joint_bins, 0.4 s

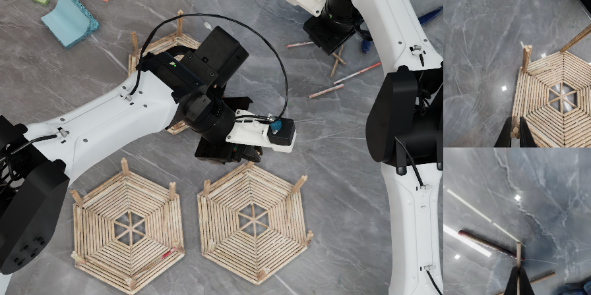R joints 7 152 141 -73 1 -35, 525 -248 19, 10 -1 -100, 66 -75 8, 4. L joints -43 125 96 -42 37 61, 286 -100 79, -21 -62 -76, -94 35 -2, 10. Camera 0 2 875, 35 -6 -94, -2 -100 5

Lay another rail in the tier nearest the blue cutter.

127 106 122 126 127 127 0 128 128 128 128 128 128 18
